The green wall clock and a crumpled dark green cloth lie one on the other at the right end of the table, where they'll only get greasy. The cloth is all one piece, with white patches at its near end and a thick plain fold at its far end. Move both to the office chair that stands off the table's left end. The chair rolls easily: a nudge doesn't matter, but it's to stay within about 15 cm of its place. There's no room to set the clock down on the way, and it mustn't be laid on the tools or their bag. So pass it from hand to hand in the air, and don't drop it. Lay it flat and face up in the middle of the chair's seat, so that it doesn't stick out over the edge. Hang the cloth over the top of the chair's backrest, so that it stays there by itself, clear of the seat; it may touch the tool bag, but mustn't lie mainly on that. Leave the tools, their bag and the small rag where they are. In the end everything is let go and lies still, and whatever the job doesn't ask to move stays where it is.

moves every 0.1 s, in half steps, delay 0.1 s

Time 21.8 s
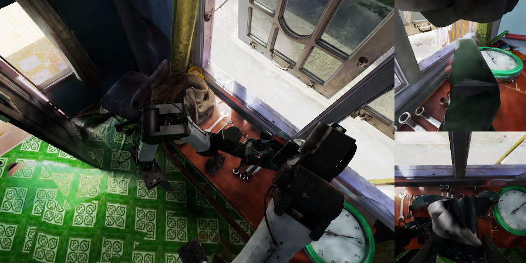C566 R568626286543580542570500429053 L569680300594518471471499404027

L500500500500500500474
R502502491500498500500 L499482514512500497490
R500506483 L498466529525500494490
R497510470499494502500 L497436548543502490490
R499508462500494500500 L494404565558502483490
R500508460500492500500 L492382571567504478490
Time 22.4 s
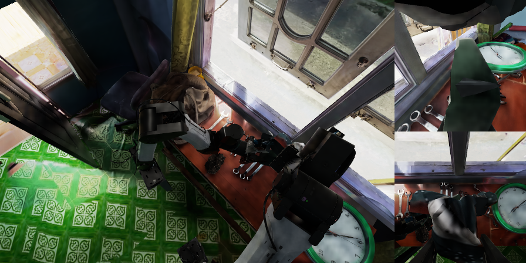C566 R567628282542581542570500429053 L570678304594522474471511405027

R496512462497490500500 L489380564571508478490
R496518465496488502500 L483394552573510482490
R498518466496488502500 L480406547572510487490
R498524469499488502500 L473406532573510490490
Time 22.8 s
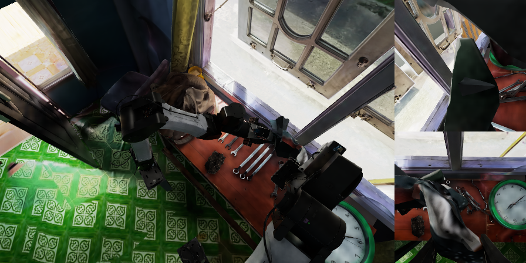C566 R567629276540581542572500430053 L570661315596518480475541412027

R496526475500488500500 L470398520573508492490
R493532482500488500500 L464390505573508492490
R496534489500486500500 L460384500573506492490
R498536493500488500500 L456388502573502492490
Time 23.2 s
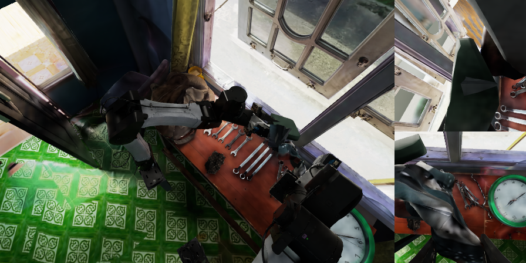C566 R565634270537583542575501433053 L568643320597518484476574437027

R498540493500488500500 L456392502575502494490
R498538496500488500500 L460402500566502495490
R498532499500488500500 L464412498559502494490
R500518503502490497500 L470440497544500498490
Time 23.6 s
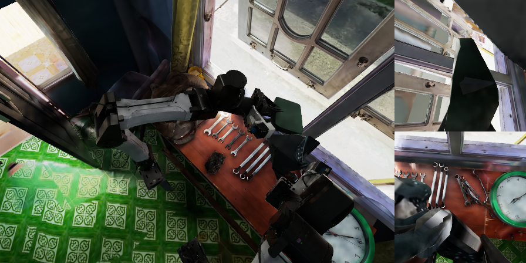C566 R565641267534584542577500436053 L563626321598518490480592467027

R499510504504492498500 L474462498532500501490
R502504504504494498500 L480478497519500502490
L482482497510500500490
L485480496507500498490
